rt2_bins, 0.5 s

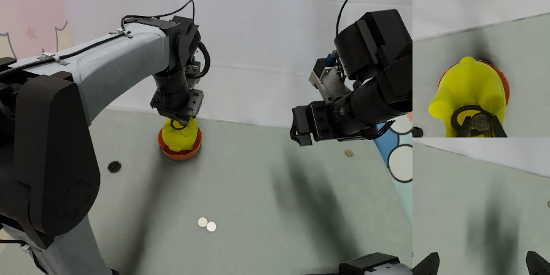R 264 -185 195, 36 3 -93, 8 -100 0, 88. L 372 84 119, 18 -9 -98, -35 -94 2, 21. Camera 3 49 561, 57 -4 -82, -4 -100 1

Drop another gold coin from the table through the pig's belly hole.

0 128 128 128 128 128 128 13 128 128 129 127 129 128 225
